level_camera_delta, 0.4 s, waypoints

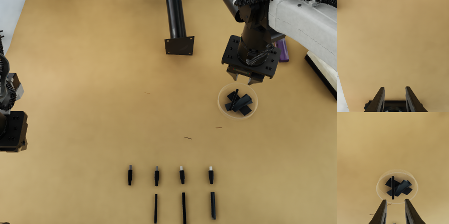R 153 633 354, 1 100 -1, 93 -2 -36, 26. L -309 617 200, 0 100 -1, 100 0 -1, 30. Camera 711, -1 92 40, 100 1 0

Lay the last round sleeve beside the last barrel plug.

R498507502500501501501 L500500500500500500501
